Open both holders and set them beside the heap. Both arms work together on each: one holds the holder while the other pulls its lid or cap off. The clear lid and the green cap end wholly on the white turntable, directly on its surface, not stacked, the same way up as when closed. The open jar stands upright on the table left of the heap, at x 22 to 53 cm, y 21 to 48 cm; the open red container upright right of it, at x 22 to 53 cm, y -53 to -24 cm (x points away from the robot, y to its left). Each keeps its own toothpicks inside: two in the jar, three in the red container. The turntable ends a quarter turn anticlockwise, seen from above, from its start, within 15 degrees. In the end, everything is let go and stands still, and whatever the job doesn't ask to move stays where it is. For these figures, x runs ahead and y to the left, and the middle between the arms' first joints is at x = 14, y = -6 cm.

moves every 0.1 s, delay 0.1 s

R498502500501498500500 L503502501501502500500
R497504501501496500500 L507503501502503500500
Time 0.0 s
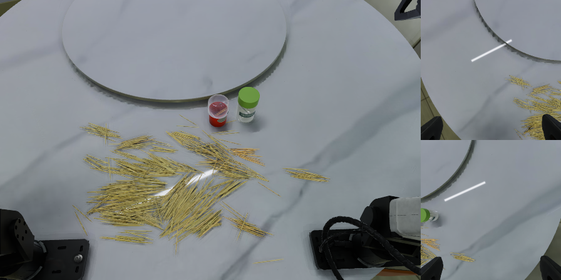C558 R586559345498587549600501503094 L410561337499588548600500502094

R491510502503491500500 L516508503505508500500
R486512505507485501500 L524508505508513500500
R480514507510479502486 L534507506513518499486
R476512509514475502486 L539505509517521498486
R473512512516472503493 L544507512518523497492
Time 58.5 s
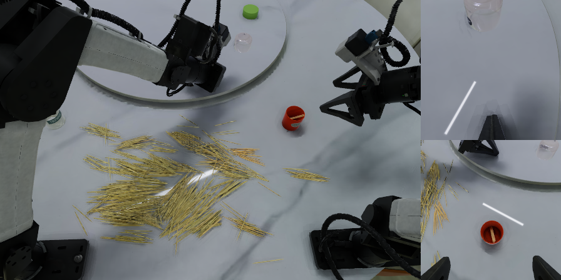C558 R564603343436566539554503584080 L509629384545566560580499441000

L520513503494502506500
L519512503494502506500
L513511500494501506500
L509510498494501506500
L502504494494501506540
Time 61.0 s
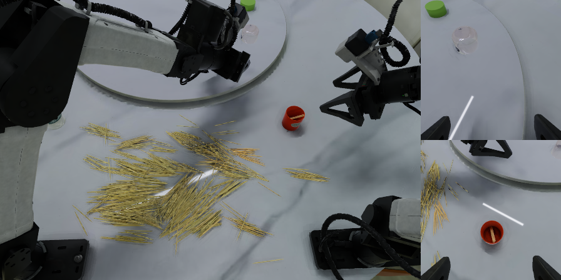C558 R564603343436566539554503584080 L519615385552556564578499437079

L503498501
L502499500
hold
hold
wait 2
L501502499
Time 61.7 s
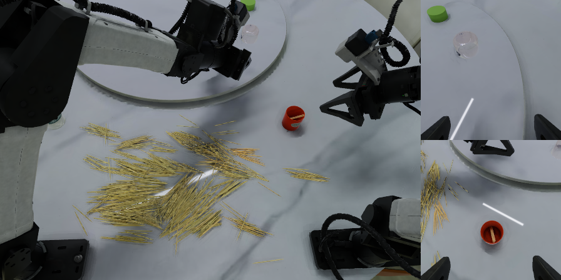C558 R564603343436566539554503584080 L519614386553555565578499437079

L501502499
L500502500
L500502500
L500502500
L500503499
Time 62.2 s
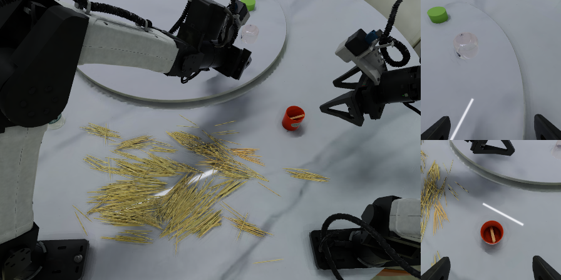C558 R564603343436566539554503584080 L519614386553555565578499437079

L500503500
L500503499
L500503499
L500503499
L499503500
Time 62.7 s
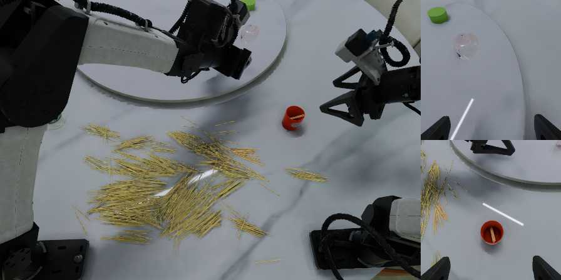C558 R564604343436566539554503584080 L519614386553554565578499437079

L499503500
L500503499
L500503499
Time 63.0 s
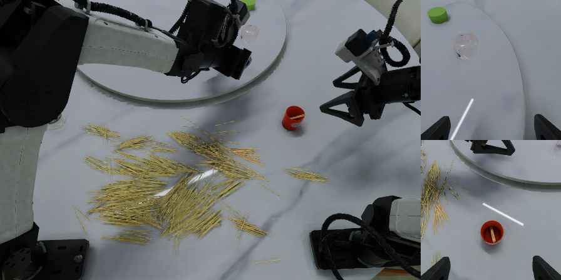C558 R564604343436566539554503584080 L519614386553554565578499437079

L500503499
L499503500
L500503500
done
